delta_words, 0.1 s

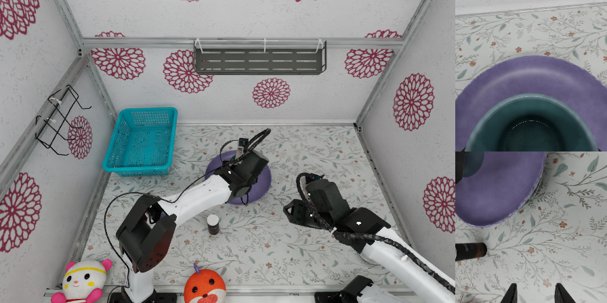R 188 709 339, -40 76 51, 89 46 1, 30. L 39 719 513, 1 62 79, 100 6 -6, 72. Camera 880, 0 78 63, 100 0 0

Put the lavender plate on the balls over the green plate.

R right 0 tipaway 0 open 1 L right 15 down 16 away 32 tipaway 1 cw 2 tipright 3 close 11
